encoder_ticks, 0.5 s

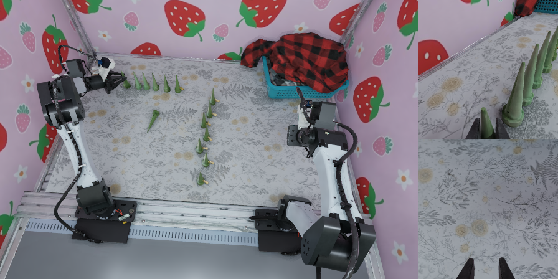R joints -7 55 46 -47 -4 -6, 259 -327 156, 56 0 -83, -1 -100 0, 22. L joints 23 141 98 -3 69 48, 559 364 62, 58 -77 -26, -81 -59 -5, 15. Camera -186 -38 876, 49 1 -87, 6 -100 2
1964,2675,2572,1519,2002,1979,22,2304,3653,3164,2012,2835,2592,15

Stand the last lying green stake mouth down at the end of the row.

1964,2675,2572,1519,2002,1979,23,2338,3610,3158,1895,2846,2665,30
